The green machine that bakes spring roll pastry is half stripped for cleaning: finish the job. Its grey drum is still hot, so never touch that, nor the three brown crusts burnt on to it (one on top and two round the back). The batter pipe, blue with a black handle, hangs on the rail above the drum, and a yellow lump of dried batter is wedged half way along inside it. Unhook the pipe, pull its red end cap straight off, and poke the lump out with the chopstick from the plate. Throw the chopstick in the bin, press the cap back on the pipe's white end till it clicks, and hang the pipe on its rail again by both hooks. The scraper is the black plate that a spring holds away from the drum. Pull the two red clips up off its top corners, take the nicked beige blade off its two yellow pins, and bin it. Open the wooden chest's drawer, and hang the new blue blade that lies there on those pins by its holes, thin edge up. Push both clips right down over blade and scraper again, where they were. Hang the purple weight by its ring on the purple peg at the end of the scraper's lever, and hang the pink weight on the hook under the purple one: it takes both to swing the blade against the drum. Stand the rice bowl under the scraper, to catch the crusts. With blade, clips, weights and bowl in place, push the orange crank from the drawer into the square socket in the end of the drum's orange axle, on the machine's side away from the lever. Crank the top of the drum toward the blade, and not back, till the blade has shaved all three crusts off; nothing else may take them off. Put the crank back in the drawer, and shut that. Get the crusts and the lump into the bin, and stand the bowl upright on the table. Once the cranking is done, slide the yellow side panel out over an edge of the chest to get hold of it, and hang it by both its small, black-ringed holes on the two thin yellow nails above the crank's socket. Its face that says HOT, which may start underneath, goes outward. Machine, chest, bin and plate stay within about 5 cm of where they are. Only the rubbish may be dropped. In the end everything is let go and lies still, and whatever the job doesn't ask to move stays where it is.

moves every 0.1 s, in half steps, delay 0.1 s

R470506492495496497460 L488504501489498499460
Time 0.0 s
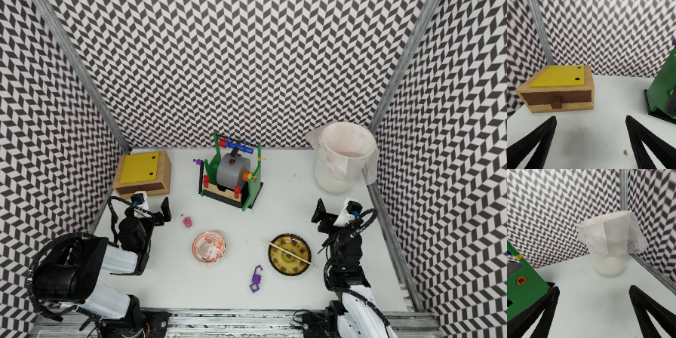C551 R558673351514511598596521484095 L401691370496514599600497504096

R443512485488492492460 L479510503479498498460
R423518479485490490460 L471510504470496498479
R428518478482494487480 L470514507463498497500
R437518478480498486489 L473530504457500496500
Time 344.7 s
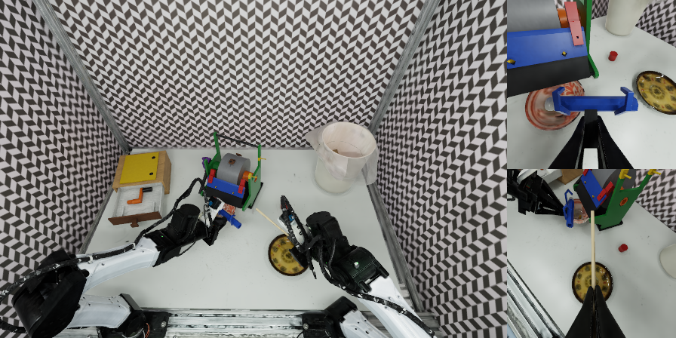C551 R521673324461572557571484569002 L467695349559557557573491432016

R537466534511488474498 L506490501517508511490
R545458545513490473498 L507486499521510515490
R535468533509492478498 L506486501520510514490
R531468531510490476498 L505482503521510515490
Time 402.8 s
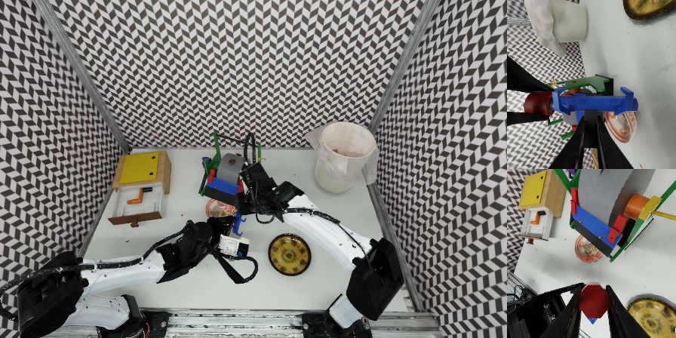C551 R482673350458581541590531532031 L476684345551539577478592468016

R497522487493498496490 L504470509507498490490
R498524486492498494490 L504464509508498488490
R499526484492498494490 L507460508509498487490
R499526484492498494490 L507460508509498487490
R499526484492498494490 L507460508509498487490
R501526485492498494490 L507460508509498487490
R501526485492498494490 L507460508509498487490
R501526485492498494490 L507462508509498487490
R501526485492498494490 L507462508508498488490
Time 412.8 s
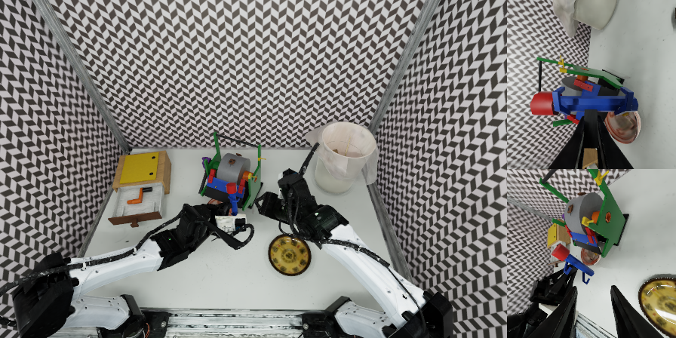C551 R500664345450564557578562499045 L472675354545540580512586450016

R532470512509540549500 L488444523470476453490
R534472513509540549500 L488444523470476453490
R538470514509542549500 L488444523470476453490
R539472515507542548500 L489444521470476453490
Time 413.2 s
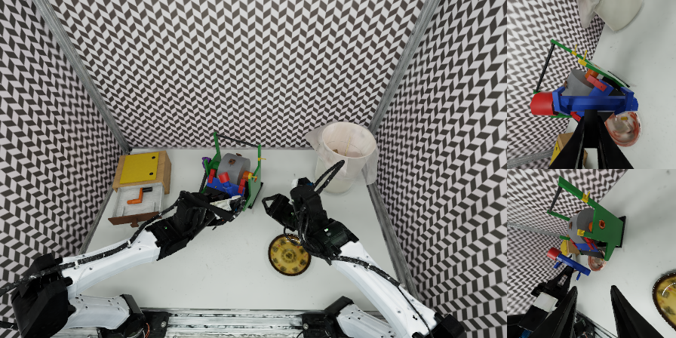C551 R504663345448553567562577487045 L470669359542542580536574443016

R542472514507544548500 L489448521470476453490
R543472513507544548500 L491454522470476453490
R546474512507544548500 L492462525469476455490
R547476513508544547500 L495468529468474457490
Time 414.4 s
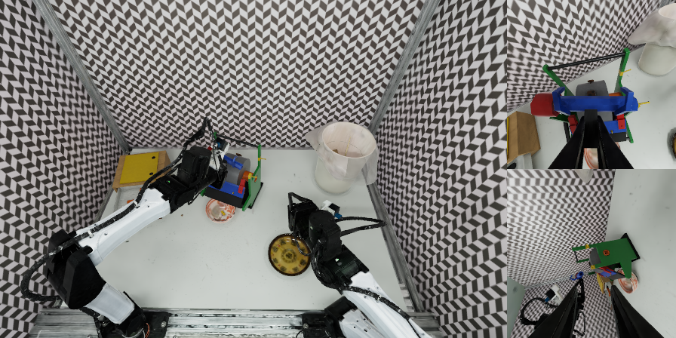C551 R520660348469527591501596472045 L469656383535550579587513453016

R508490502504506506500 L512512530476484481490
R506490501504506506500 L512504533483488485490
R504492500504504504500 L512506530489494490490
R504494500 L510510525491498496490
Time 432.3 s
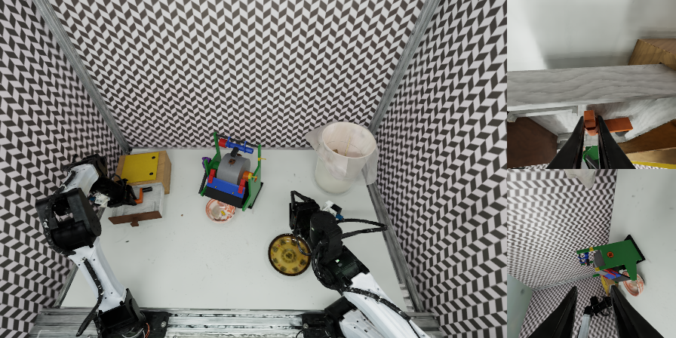C551 R521659348472524593496596474045 L376708376528595514486490598019

L497500496
L497500496
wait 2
L501492489
L504484479
L505480467
L506476456
L504462462
L498446477
L506410487507500504490
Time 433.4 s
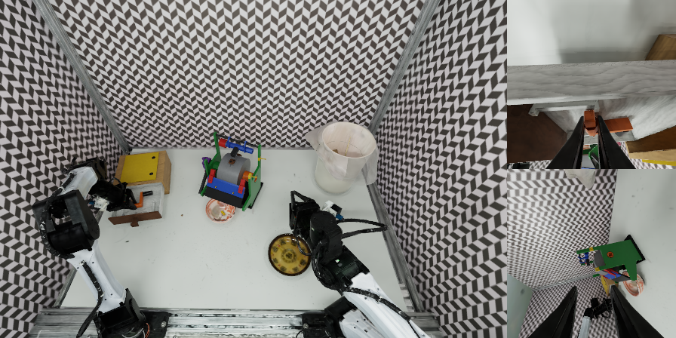C551 R521659348472524593496596474045 L378708371530595511486493599019

L516378490512500504490
L543380495525502504490
L566402493532502503490
L592434490534502499490
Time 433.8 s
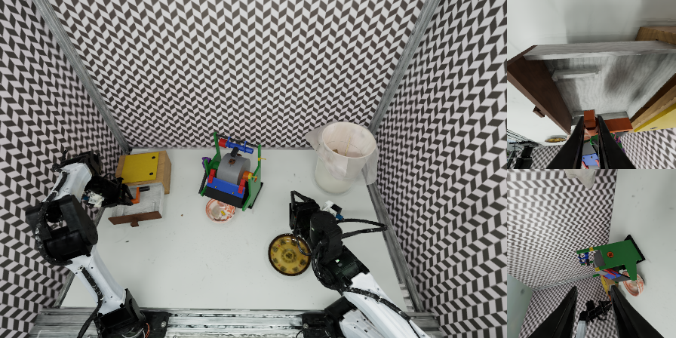C551 R521659348472524593496596474045 L380696369528595516487487598019

L569462501526500497490
L562470515532498498490
L563470522538498499490
L579466517543498499490
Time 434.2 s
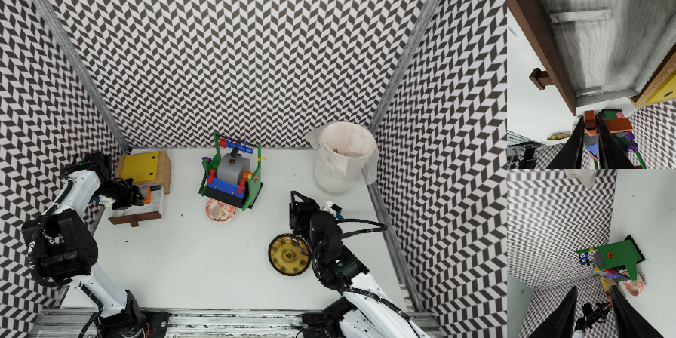C551 R521659348472524593496596474045 L393693365529593524490478597019

L566458524540500500490
L563452531543498499490
L565458530544496497490
L578462523544498497490
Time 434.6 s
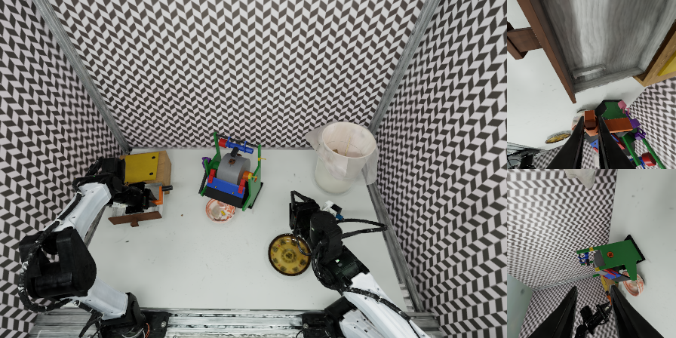C551 R521659348472524593496596474045 L405691364530589535493465594019

L562460524538498499490
L558452531543496499490
L560452532546494498490
L572456525547494499490
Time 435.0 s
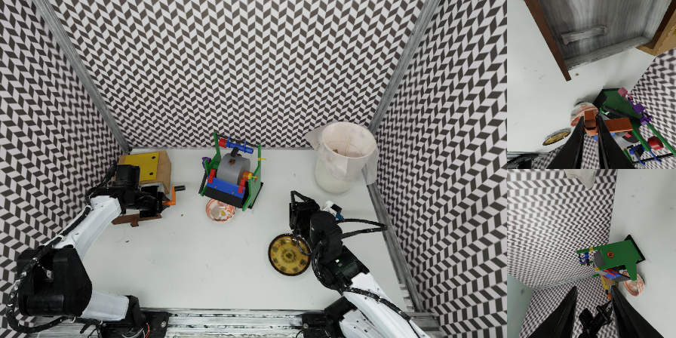C551 R521659348472524593496596474045 L417691363533583545496454589019

L561454526542494496490
L557448533545492496490
L561444535548492497490
L572444530551492496490
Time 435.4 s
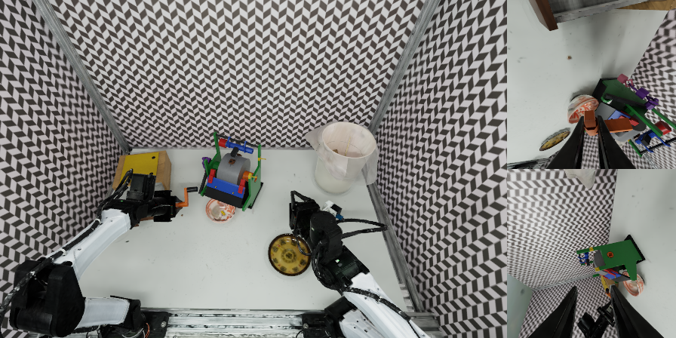C551 R521659348472524593496596474045 L429691362534577554498443582019

L560444528545494496490
L555438532547490492490
L561436535549490491490
L575434529554492491490
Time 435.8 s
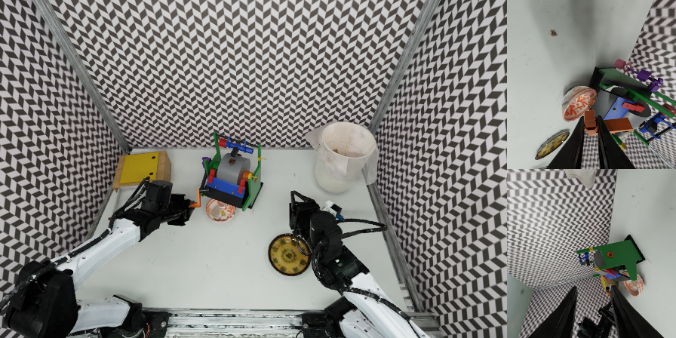C551 R521659348472524593496596474045 L440690362535570563501433574018

L563436527547492490490
L558432531548490488490
L563436531548490488490
L577442525550492489490
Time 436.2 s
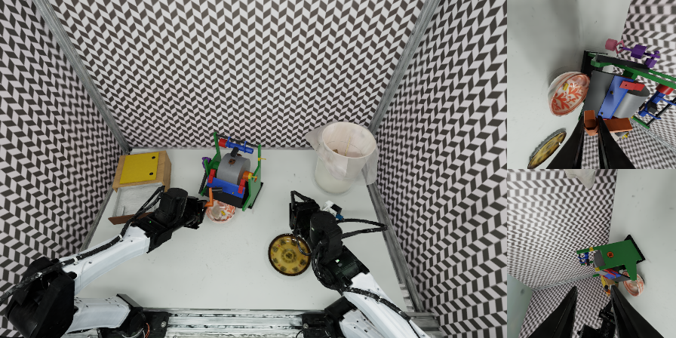C551 R521659348472524593496596474045 L453687362537557573502420561018

L563446522542492488490
L561440526543490486490
L565432526546490485490
L579434522550492485490
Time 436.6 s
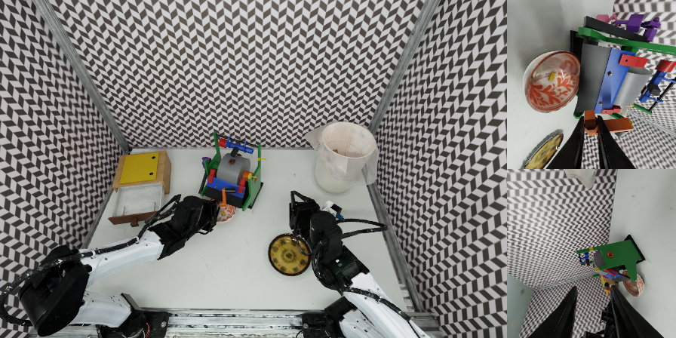C551 R521659348472524593496596474045 L463687361538549579504414551018

L565436517543494486490
L562428520546492485490
L565420522548492484490
L582422519551494483490
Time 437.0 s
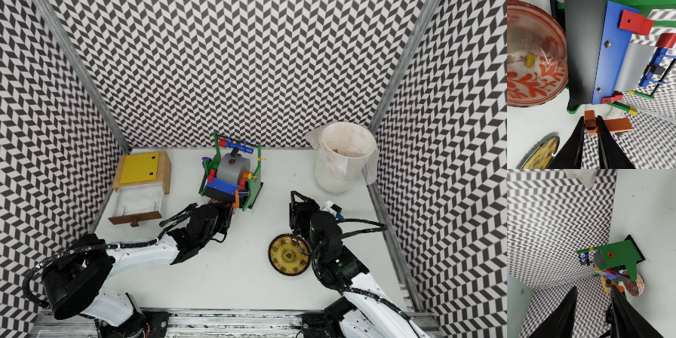C551 R521659348472524593496596474045 L475687361540538583505408539018

L570420517545496482490
L569410519547496479490
L572404518549494478490
L585408514549496478490
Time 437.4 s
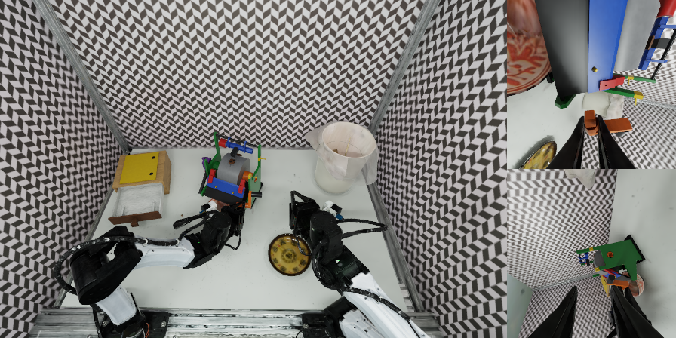C551 R521659348472524593496596474045 L486687361542526587507404526018

L572418507541498480490
L556418508539496479490
L544418511537494480490
L545424509534496481490
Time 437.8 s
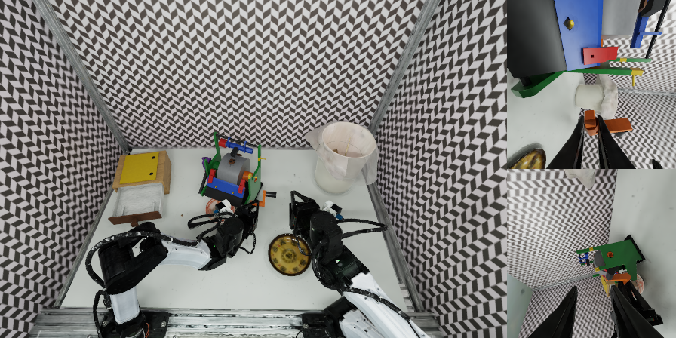C551 R521659348472524593496596474045 L497684361544513589506401511018

L541432503530498481490
L532434503525498481490
L527438505522496482490
L522440504520496483490
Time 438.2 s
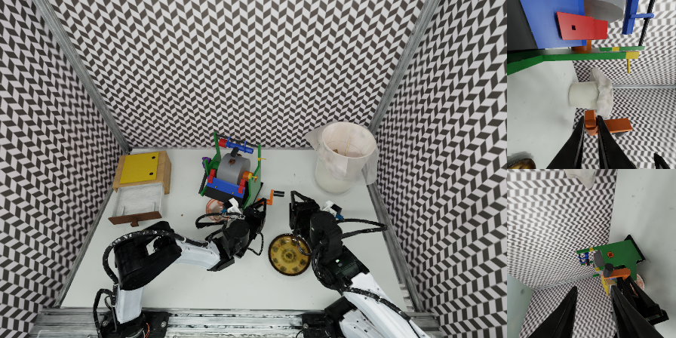C551 R521659348472524593496596474045 L503682361546505589505400502018

L523442503520496483490
L521446502519498485490
L522448500519498485490
L517450502517498484490
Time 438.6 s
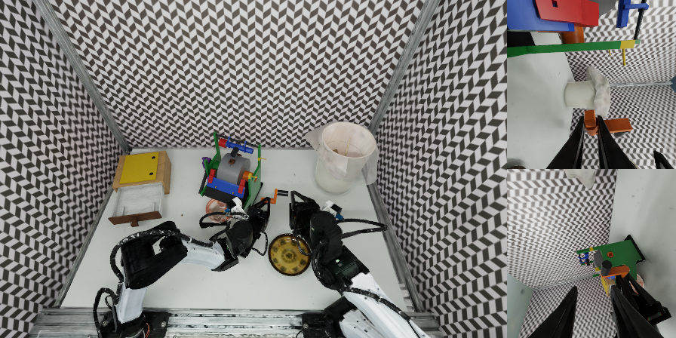C551 R521659348472524593496596474045 L506680361546500589505400498018

L513452502514498485490
L508452502513498484490
L505452503511498483490
L505452503511498483490
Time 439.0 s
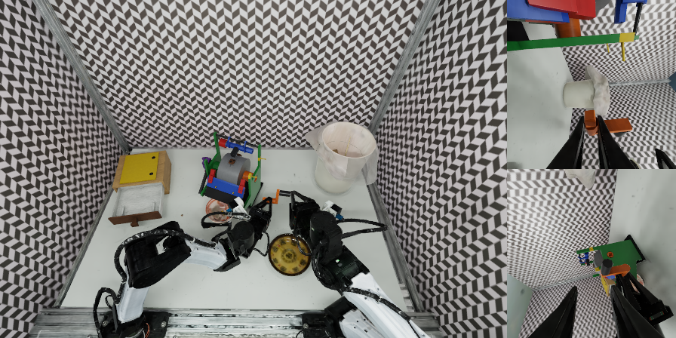C551 R521659348472524593496596474045 L508680361546498589505400496018

L505454503510498485490
L504460502509498487490
L500474500505498489490
L498486499503498495490
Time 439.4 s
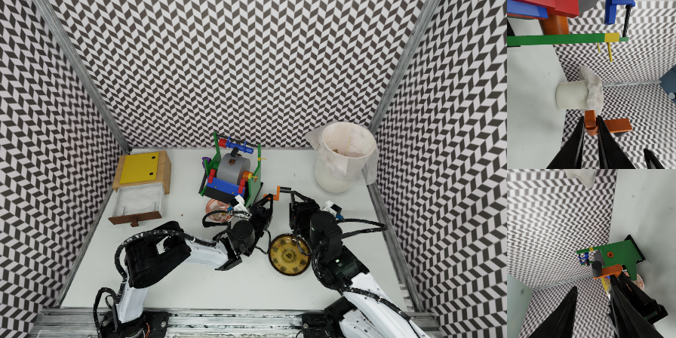C551 R521659348472524593496596474045 L508675361545493589499400492018

L500496500
hold
hold
hold
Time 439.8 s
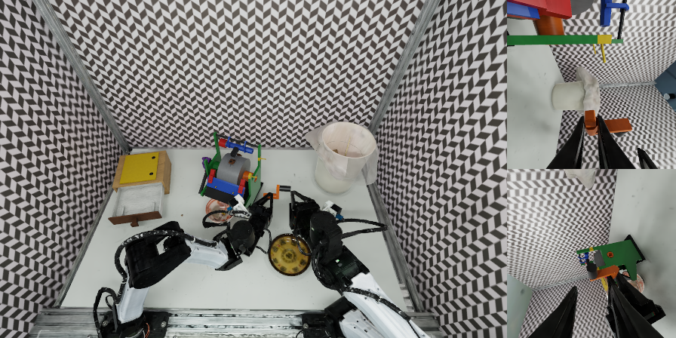C551 R521659348472524593496596474045 L508674361544491589497400491018

L501504498
L501504498
R492504516499500497500
R487506531500498496500
R487502531
R485494535
R488482532507498499500
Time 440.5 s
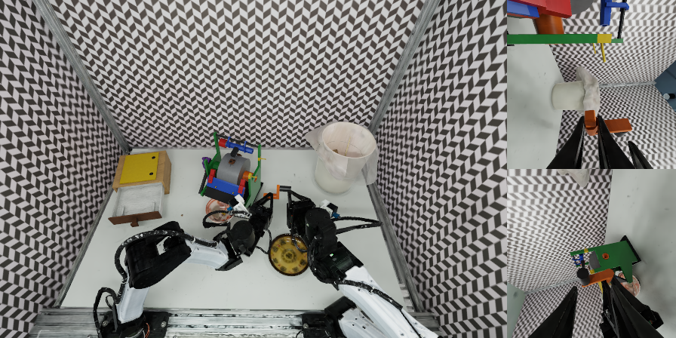C551 R520664351472529591499595470045 L508674361544491589497400491018

R490468533513498502500
R491468527513498502500
R491474522510498503500
R491476522508498502500
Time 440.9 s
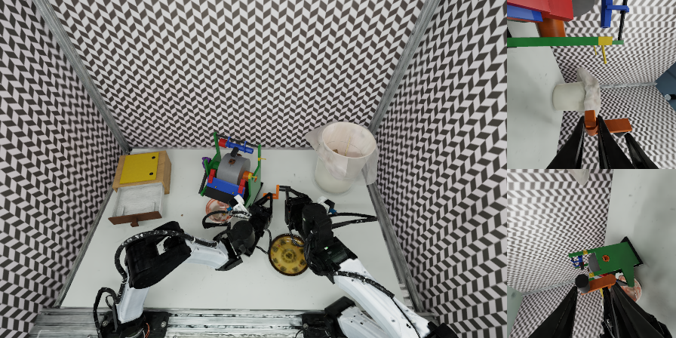C551 R519664355472528592500596471045 L508674361543491590498400491018

R490478524508498502500
R490480524506498501500
R490480524508498502500
R492478521508498502500
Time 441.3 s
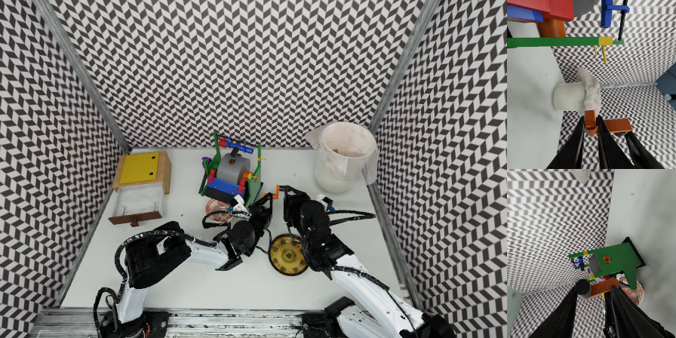C551 R518664357472528592500596471045 L508674361543491590498400491018

R495476515508498502500
R495474511506498501500
R496474509506498501500
R496476509506498501500
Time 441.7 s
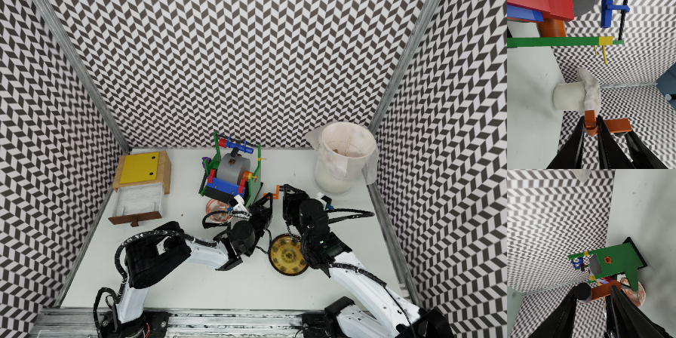C551 R517664358471527592499596472045 L508674361543491590498400491018

R496482507
R497486505
R498490504
R499492502
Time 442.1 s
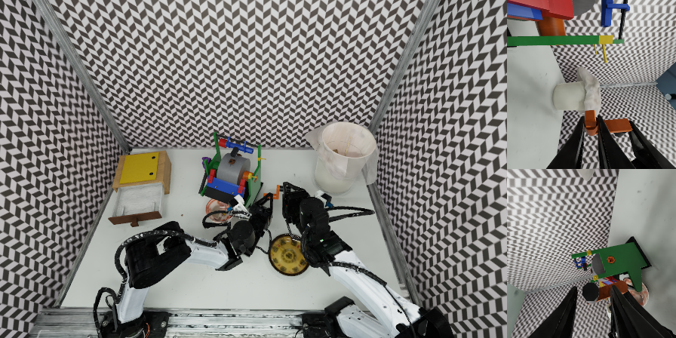C551 R517662359471526592499596473045 L508674361544491590498400491018

R499496502
hold
hold
hold
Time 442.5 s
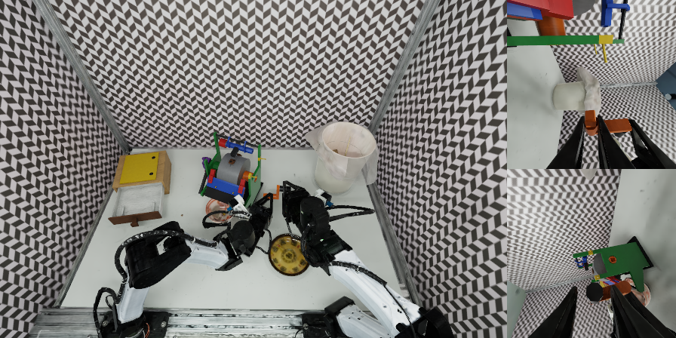C551 R517661359471525592499596474045 L508674361544491589498400491018

R500500500500502500460
R500502500500502500460
R502500501500502500475
R504500502500502500483
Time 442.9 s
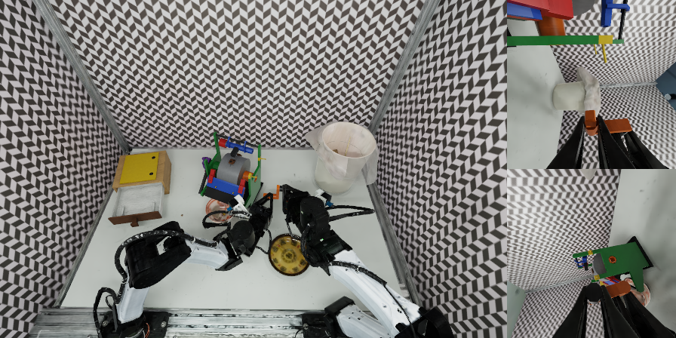C551 R517661359471525592499596474017 L508674361544491590498400491018

R504500502500502500483
R502500501500502500483
L500500500500500500517
L500500500500500500518
L500500500500500500515
hold
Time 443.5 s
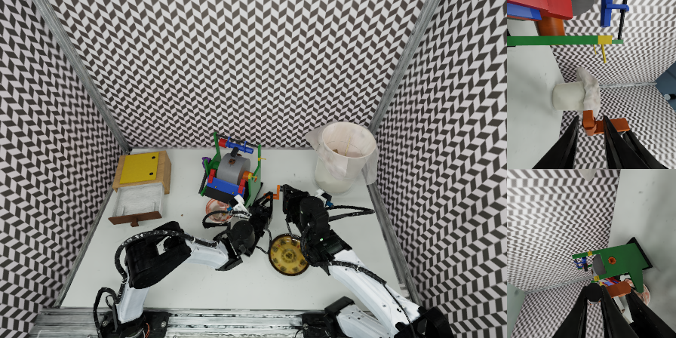C551 R517662360472525592500596473017 L508674361544491590497400491034

hold
hold
R498496499
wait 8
L490504479
L478506460
R515500496 L454506448500498500500
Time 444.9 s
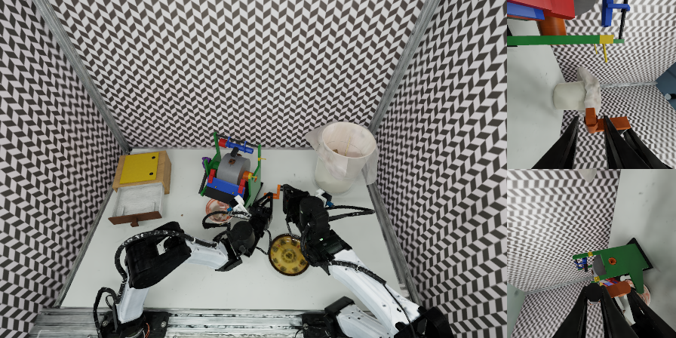C551 R517662360472526592500596473017 L508677359545493589500400492034

R532496494 L435486452502492496500
R516518513503510504490 L414466484504484493500
R492550530499520502490 L403452510504480491500
R473574536493522501490 L412452523506480492500
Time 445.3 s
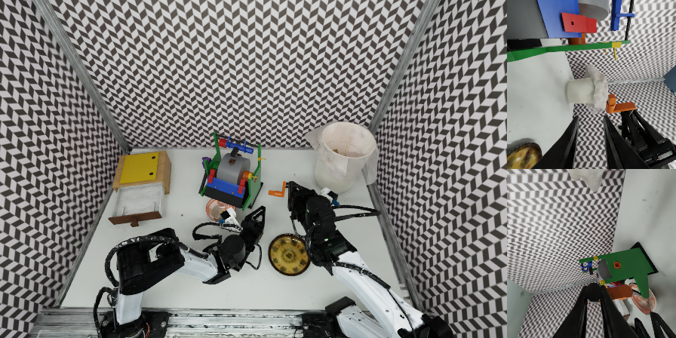C551 R521659361475521594496597477017 L500681351546497589504400495034

R469582540493530501490 L413462530505480494500
R477566542498538504490 L415470531504478496500
R473552545504540506490 L415474527504480497500
R487530534506532505490 L436470520504484496500
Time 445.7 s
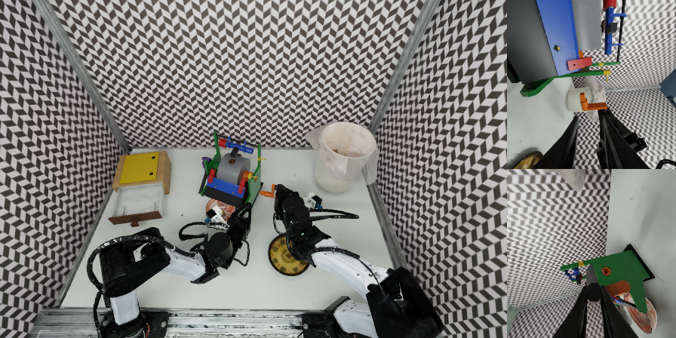C551 R513673367485528595496596471017 L488679354539497592505400495034

R504502522508524506490 L460470513505488494500
R515488514508516506490 L479472510505492494500
R513492520505510503490 L483476507504494496500
R511504528 L483478507504494496500
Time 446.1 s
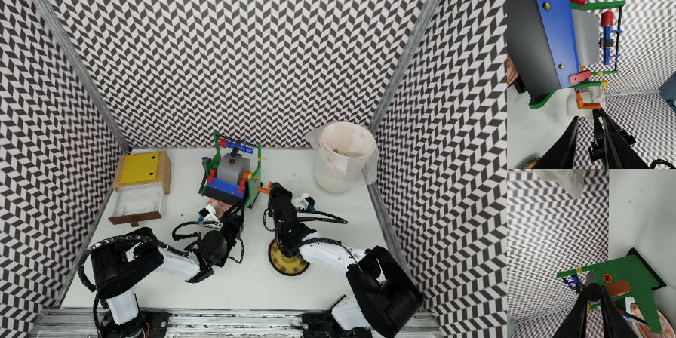C551 R512673371494524597490596475017 L484678356536497593505400495034

R510514534 L483478507504494496500
R511518537 L486478506504494496500
R506516532 L488484505503496495500
R502516528496498496490 L495492502
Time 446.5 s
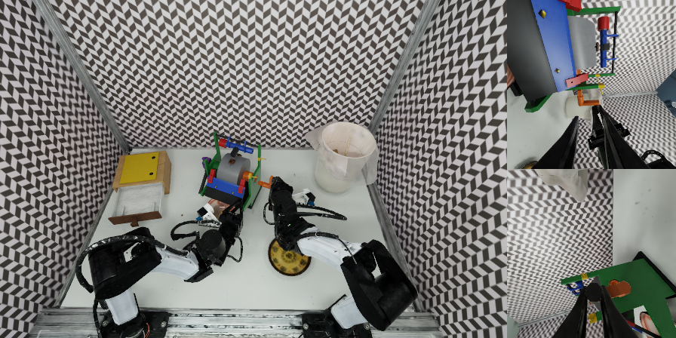C551 R513672376497522597488597477017 L482676356534495594503400494034

R500518522496496496490
R499522515496496496490
R500522513494496495490
R499522515495496493490
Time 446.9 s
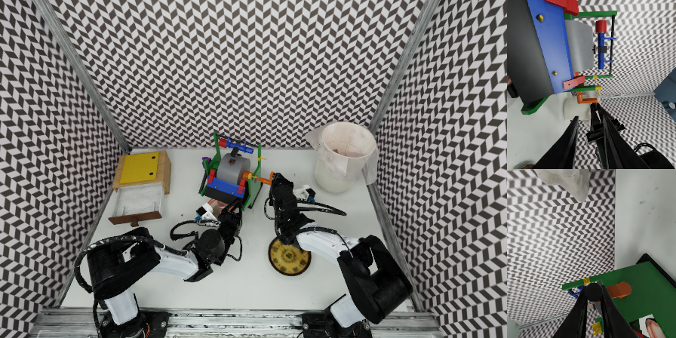C551 R514671380497522597487597478017 L482675357534494594502400493034

R499520520496496494490
R500524518495496493490
R500524513495496493490
R499520506495498493490
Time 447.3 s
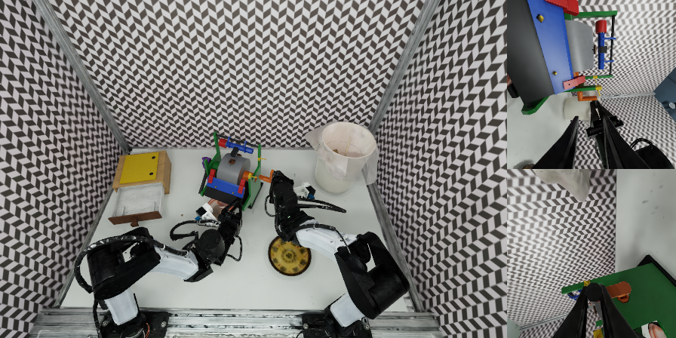C551 R514671382496522597487597478017 L482675357534494594502400493034

R498520504495498493490
R496522503495498493490
R497524501495498493490
R497524501495498493490
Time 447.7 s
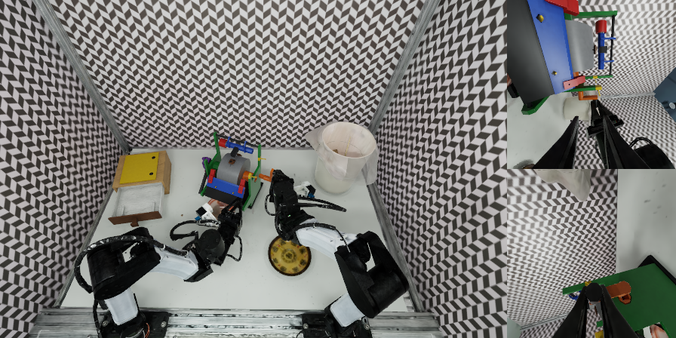C551 R514671383496522598487597478017 L482675357534494594502400493034

R499522502495498493490
R500514500496498496490
R500508500
R501506498
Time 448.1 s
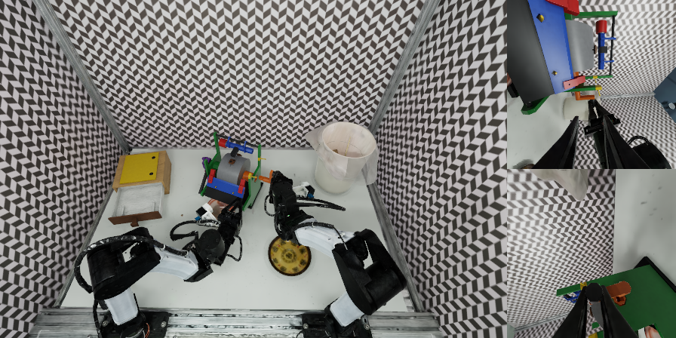C551 R513673383496523597490597476017 L482675357534494594502400493034

R501506498
R503506499
R503506499
R503506499
R501504498
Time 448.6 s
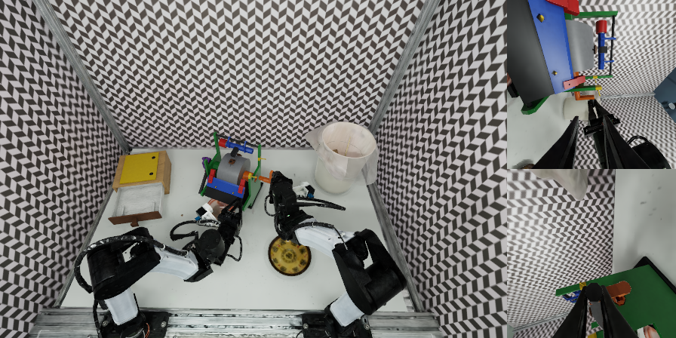C551 R514673383496524597490597476017 L482675357534494594502400493034

hold
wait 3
R496504500
R490504502500498500490
R490506502
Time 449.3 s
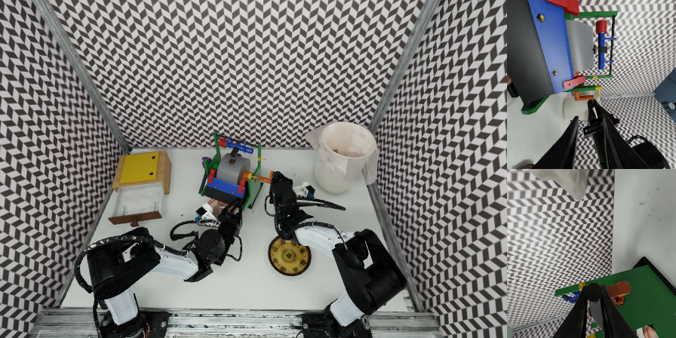C551 R514674383496524597491596475017 L482675357534494594502400493034

R493502501
R496496500
R497494501
R497494501
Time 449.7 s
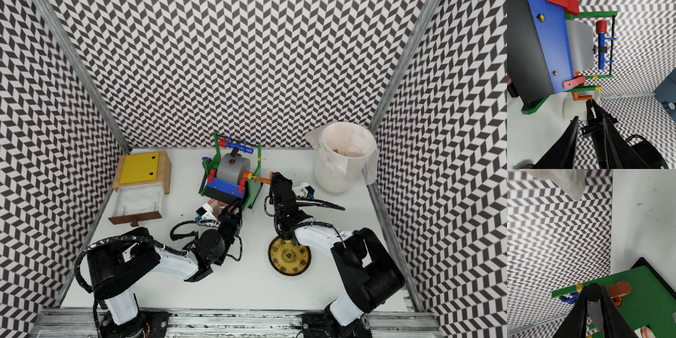C551 R514675383496525597491596474017 L482675357534494594502400493034

R497494501
R497494501
R497494501
R497494501
R497494501
R497496501
R497496501
R497496501
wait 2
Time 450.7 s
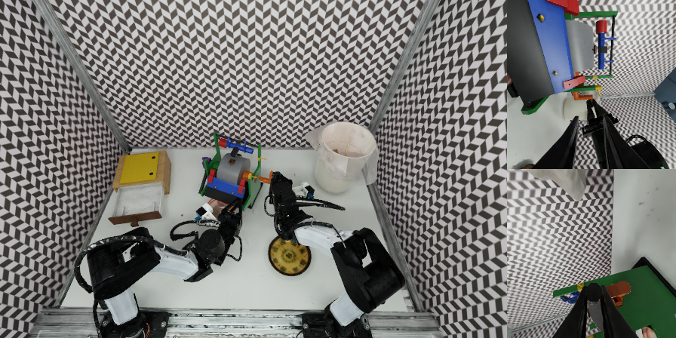C551 R513675383496525597491596475017 L482675357534494594502400493034

hold
R494498499
R492498498
R492498498500498500490
R496496500
R496498500
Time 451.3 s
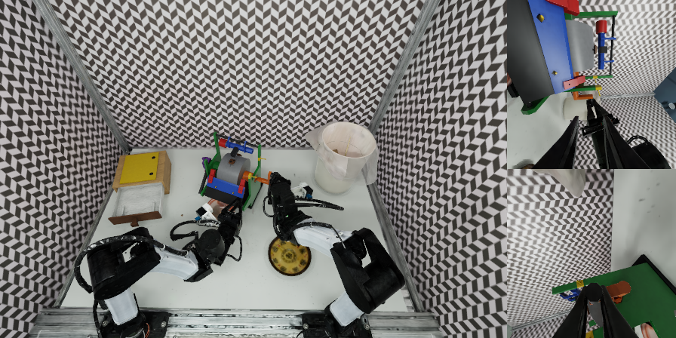C551 R512675383494525597491596475017 L482675357534494594502400493034

R490498497500498500490
R488498496
R488498496500498500490
R488498496
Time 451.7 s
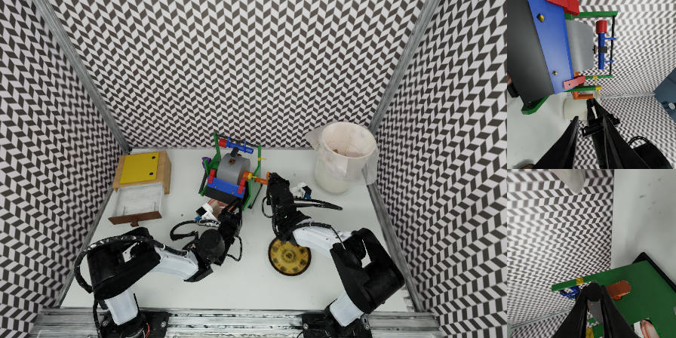C551 R510674382493525597491596475017 L482675357534494594502400493034

R488498496500498500490
R494498499
hold
hold
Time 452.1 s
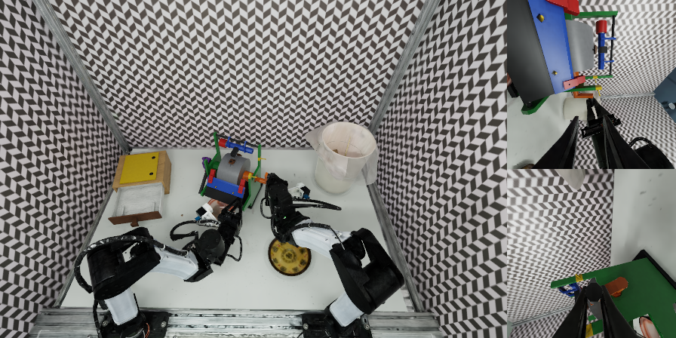C551 R509674382492524597492596475017 L482675357534494594502400493034

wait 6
R497500505
R499500511
R494500513
R490500511
R492500507
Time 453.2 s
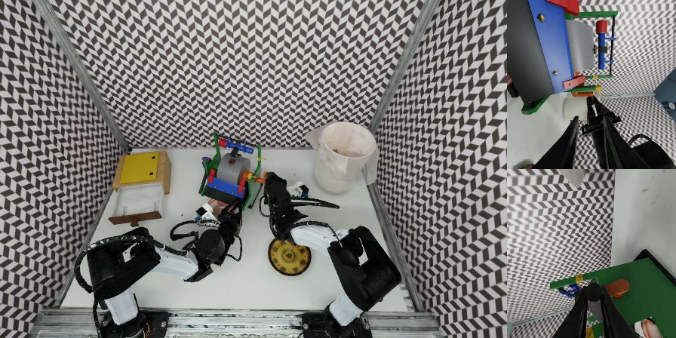C551 R508674383492524597492596475017 L482675357534494594502400493034

R490500506499498502490
R490500506
R493500505501498503490
R496500504
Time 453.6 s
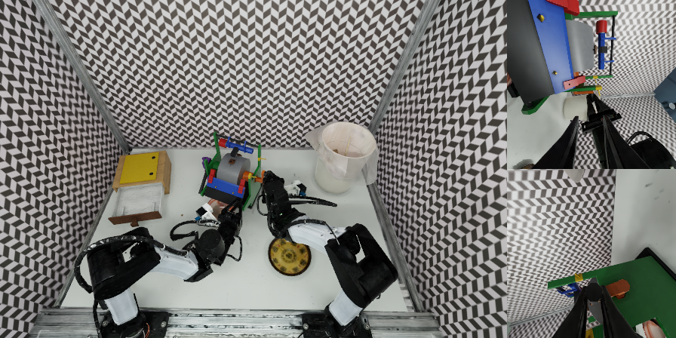C551 R506674384491525597492596475017 L482675357534494594502400493034

hold
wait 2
R497504496
R495508493499500502490
R493512487
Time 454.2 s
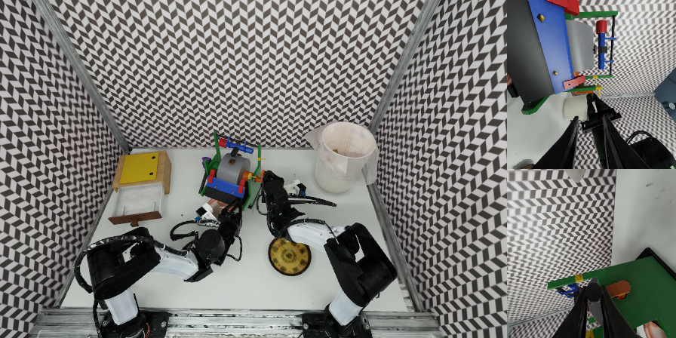C551 R506674384492524597492596475017 L482675357534494594502400493034

R492516485496502500490
R492520480
R492522480
R493524479493498501490
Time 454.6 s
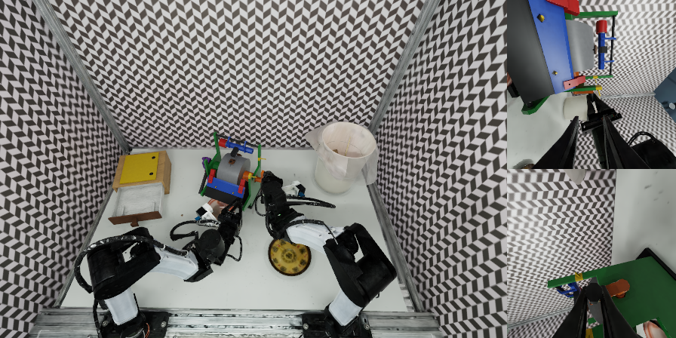C551 R506674383494524597492597476017 L482675357534494594502400493034

R492528476493498501490
R491532473491496500490
R488534470491496500490
R489536468490494497490
